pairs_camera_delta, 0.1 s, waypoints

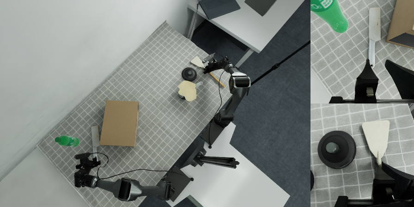R 396 -272 1375, -27 -3 96, 77 -61 20, 12. L -411 360 1135, -8 -14 99, 98 -17 5, 45. Camera 1273, 0 -28 -96

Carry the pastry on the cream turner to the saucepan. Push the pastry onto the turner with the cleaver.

R: position x=-1 y=-2 z=+9 rotation rx=+1.1 ry=+0.5 rz=-0.1 grip=-12 | L: position x=+1 y=+0 z=+0 rotation rx=-0.2 ry=+0.3 rz=+0.0 grip=+1
